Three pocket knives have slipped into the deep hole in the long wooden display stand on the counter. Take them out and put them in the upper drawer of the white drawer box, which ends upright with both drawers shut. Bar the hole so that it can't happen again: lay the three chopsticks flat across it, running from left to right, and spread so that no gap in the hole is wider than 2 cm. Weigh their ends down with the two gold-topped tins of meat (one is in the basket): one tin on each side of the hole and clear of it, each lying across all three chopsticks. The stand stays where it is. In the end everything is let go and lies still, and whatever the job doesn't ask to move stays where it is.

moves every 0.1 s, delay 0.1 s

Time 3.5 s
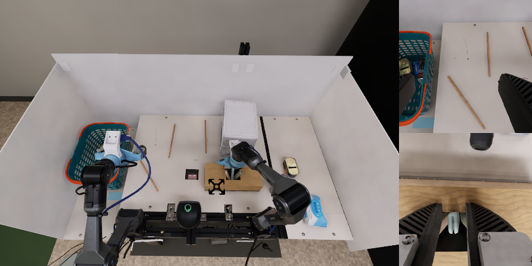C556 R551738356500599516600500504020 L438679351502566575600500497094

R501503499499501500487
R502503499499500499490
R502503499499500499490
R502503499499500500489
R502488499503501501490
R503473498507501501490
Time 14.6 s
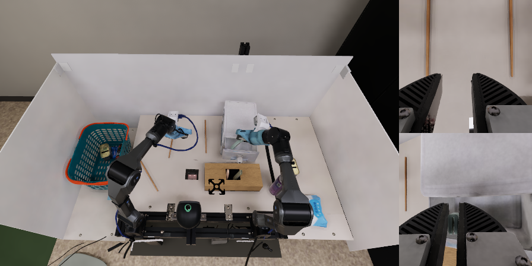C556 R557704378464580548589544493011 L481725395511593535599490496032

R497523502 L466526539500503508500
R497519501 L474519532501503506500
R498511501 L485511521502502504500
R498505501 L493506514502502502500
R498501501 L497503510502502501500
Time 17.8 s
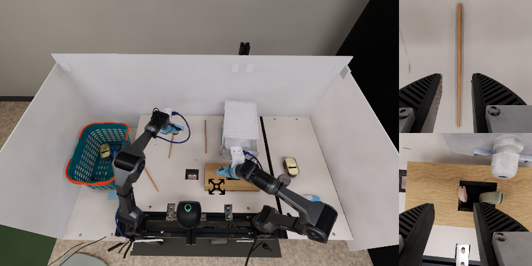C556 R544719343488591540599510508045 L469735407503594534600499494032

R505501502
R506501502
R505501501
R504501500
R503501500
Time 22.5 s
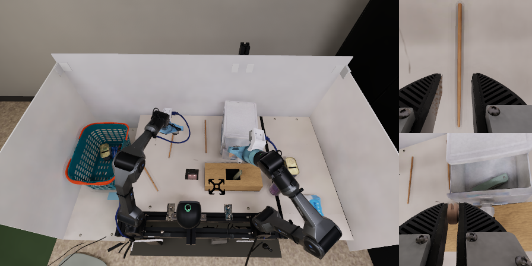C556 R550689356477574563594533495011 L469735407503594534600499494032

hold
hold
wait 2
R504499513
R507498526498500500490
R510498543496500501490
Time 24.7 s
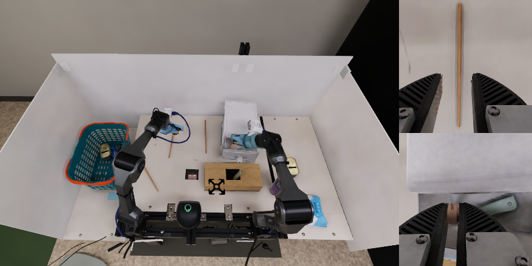C556 R553711378466581547591541494011 L469735407503594534600499494032

R502507502
R501507502
R501506502
R502504502
R501502501
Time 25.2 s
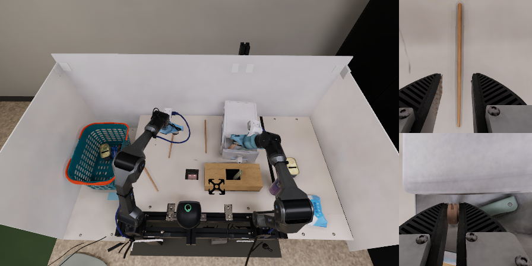C556 R553713378466582547591542493011 L469735407503594534600499494032

hold
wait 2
R500500500500499500518
R500500500500499500518
R509499499500499500513
R517499497
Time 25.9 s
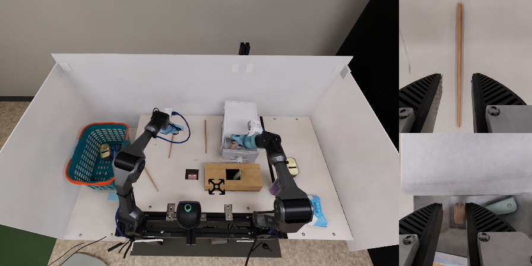C556 R554713379466581547591542493026 L469735407503594534600499494032

R520487493500500498500
R516476487500500496500
R510467473503499491519
R507461462506500487519
R502473445507499485510
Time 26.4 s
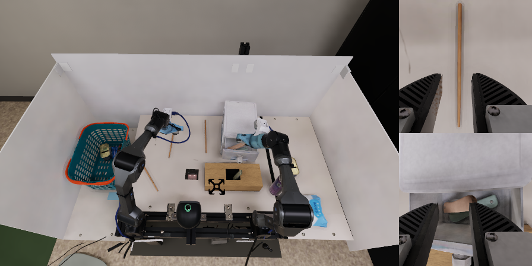C556 R560707375470582549593537494039 L469735407503594534600499494032

R498485432508498484500
R495507427505499490500
R496524429500501495500
R499538449493502496500
R502546468488502494500
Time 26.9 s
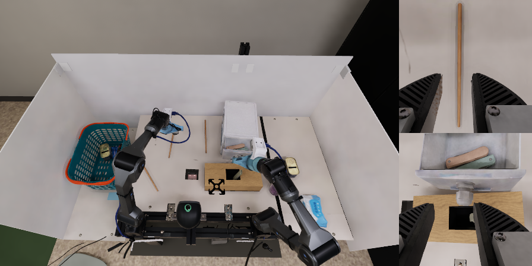C556 R556705349480581555597524501045 L469735407503594534600499494032

R505540485488501491500
R504534493489499490500
R504520497492499493500
R504510498496500495500
R503503499498499497500
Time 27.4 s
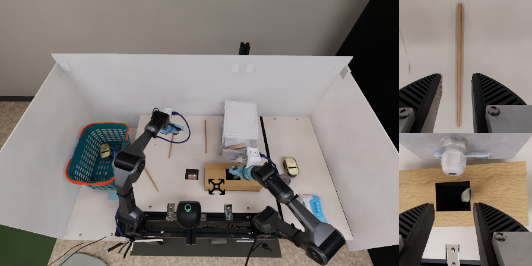C556 R557717343486589544599516498045 L469735407503594534600499494032

R503502498
R504502498
R503502498
R503501498
R502501499
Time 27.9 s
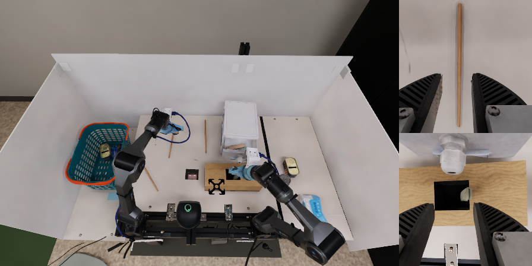C556 R557718343487590543599515498045 L469735407503594534600499494032

hold
hold
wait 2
R501510504499500498500
R501521508498499497500
R501531512497498496500
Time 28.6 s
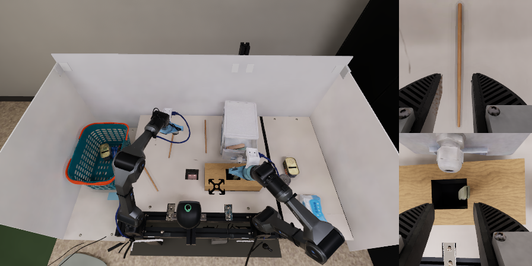C556 R557720343489591541599513498045 L469735407503594534600499494032

R500536515497497496500
R498532515
R497528513
R496523511
R495519510
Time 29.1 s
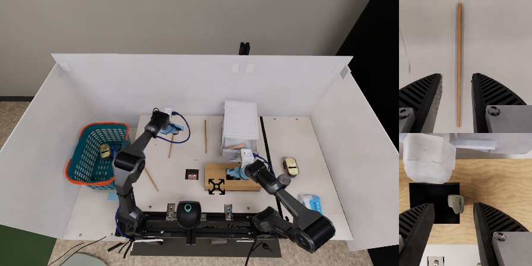C556 R558734347494593535600506500045 L469735407503594534600499494032

R496511507
R497505505
R498501503
R498502502
R498502501501501502460
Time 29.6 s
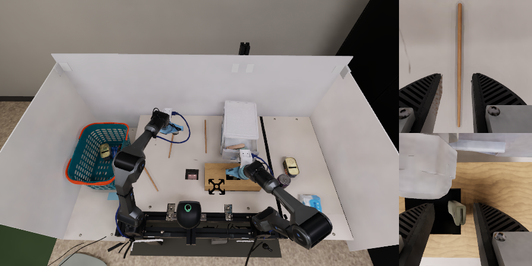C556 R558737349494593536600506501045 L469735407503594534600499494032

R498502501501501502460
R498502501500501501469
R499501500500501501488
R499501499500501501490
R499501499500500501490
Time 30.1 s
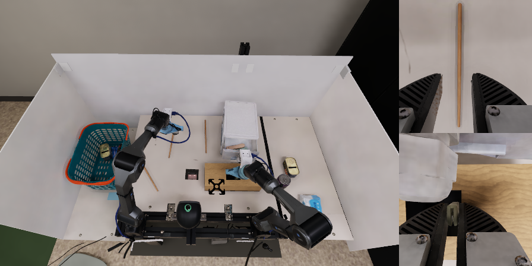C556 R558737349493593537600507501011 L469735407503594534600499494032

R499501499500500501490
R495488497502501500490
R492474494504501500490
R488460492507501500490
R489448494510501500490
R488440497512503505490
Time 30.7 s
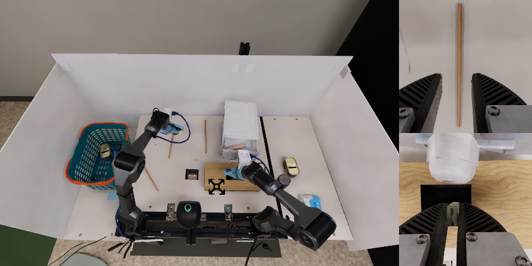C556 R554731347493592540600508500011 L469735407503594534600499494032

R489435499513505509490
R493431504512506513490
R497428508512506516490
R503429513512505514490
R508432516511504512490
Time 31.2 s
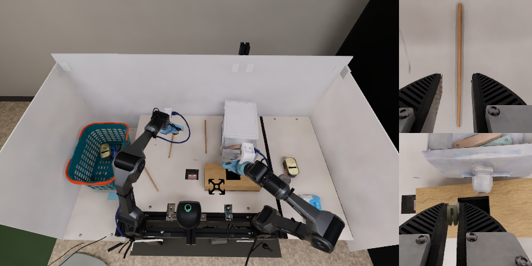C556 R548707349482582554597524496011 L469735407503594534600499494032

R509444514509502508490
R509454510508501506490
R506471504505500503490
R505484500
R504490498
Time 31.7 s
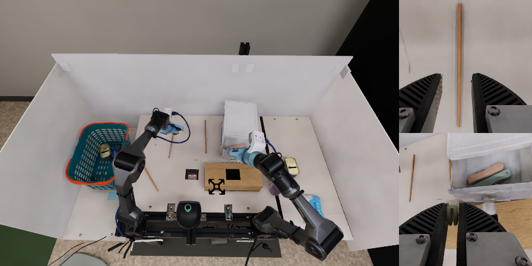C556 R549691354475574562593535495011 L469735407503594534600499494032

R504492498
R504491498
R504491499
R503493499
R503495499
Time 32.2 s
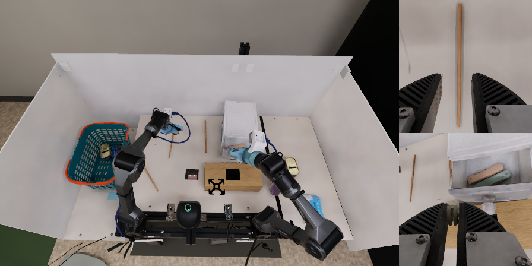C556 R550690354475574562594535496011 L469735407503594534600499494032

R502497499
R501498500
hold
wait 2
R506499512500497501490
R511498525500494502490
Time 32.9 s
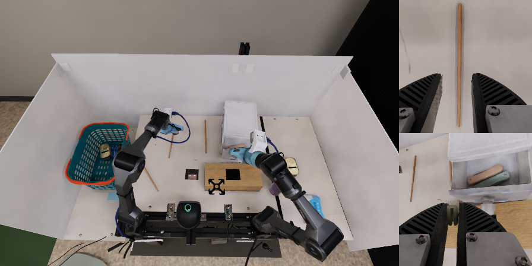C556 R551689354476574563594535495011 L469735407503594534600499494032

R512496539502488504490
R510495549505484506490
R507508547503484508490
R505519540500486510490
R501531527495489510490
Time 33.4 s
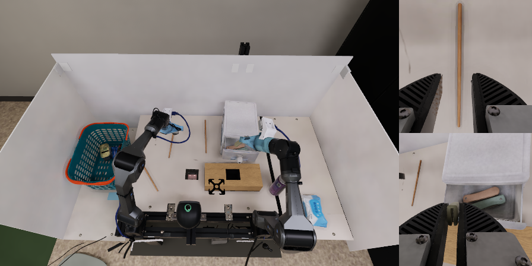C556 R558689369463571559591541508011 L469735407503594534600499494032

R497538515492492509490
R494541507489493508490
R494540505489494508490
R495535504490495507490
R495532503491495506490
